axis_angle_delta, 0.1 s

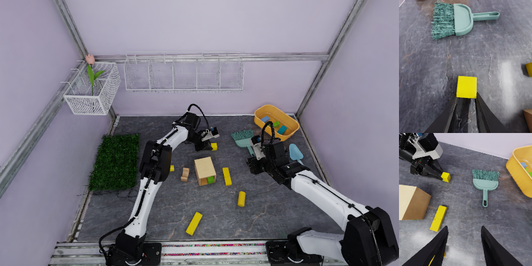R 334 -182 138, 66 24 -72, 34 -94 0, 55. L 495 -6 23, 8 -69 -72, -99 -13 1, 28. Camera -126 59 878, 64 -1 -77, -1 -100 0

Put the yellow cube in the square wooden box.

right position: 0.0 0.0 0.0; gripper: 5.5
left position: -0.1 0.2 2.6; rotation: 0.05 0.32 0.95 2.9; gripper: 1.7
